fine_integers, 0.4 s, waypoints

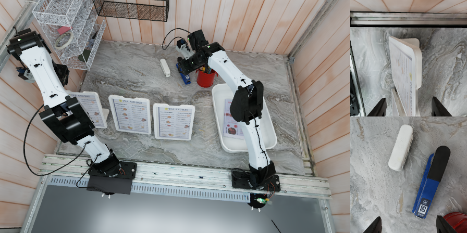R 491 33 129, 36 41 -84, 69 -73 -6, 61. L 235 492 254, 7 12 -99, 100 -1 7, 49. Camera -188 38 921, 46 2 -89, 8 -100 2
49068,3283,12903,-25989,-10078,-7299,6055,23492,49211,25363,-21985,-21849,-2102,4921

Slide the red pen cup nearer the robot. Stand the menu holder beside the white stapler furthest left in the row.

51635,2897,11222,-27628,-6712,-8923,6100,23107,48936,25223,-21987,-21843,-1752,4950
